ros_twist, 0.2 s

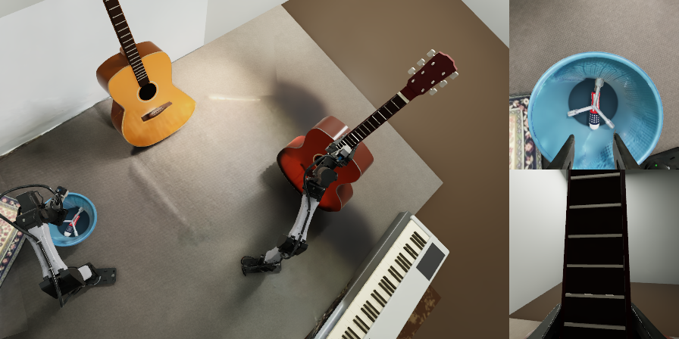R 454 -655 596, 65 -64 42, -70 -71 0, 57. L 269 490 211, 31 -13 -94, -36 -93 1, 34. Camera 7 0 1664, 29 -22 -93, -6 -98 21

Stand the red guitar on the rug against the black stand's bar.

right_twist: {linear: {x: 0.001, y: 0.005, z: -0.002}, angular: {x: -0.01, y: -0.03, z: 0.05}}
right_gripper: {position: 0.016}
left_twist: {linear: {x: 0.000, y: 0.000, z: 0.000}, angular: {x: 0.00, y: 0.00, z: 0.00}}
left_gripper: {position: 0.035}
